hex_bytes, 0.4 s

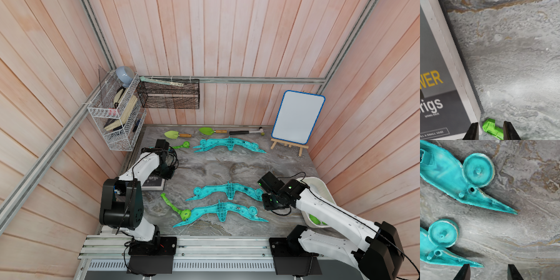R 289 786 288, 8 97 23, 99 -10 6, 30. L -215 795 430, 1 99 15, 96 4 -27, 22. Camera 886, 1 76 65, 100 -1 0

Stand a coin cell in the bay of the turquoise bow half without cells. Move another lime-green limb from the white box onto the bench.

805A2F8087CF7FB7B9AE58A677A81D7A88089D4C52
